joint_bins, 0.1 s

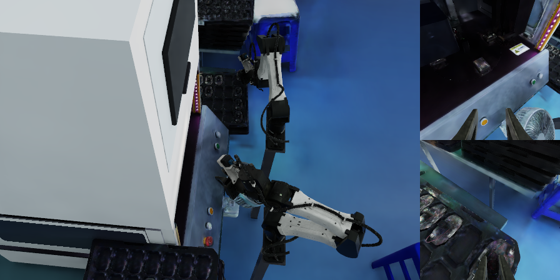R joints -78 150 51 63 -23 -17, 162 -662 -122, 55 -65 -53, -76 -65 1, 13. L joints -21 28 32 -32 13 7, 208 110 215, 72 -51 -47, -58 -82 0, 32. Camera 186 736 1431, 5 -53 -85, -100 -10 0

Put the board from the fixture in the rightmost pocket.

128 134 131 130 128 128 16 128 128 128 128 128 128 89
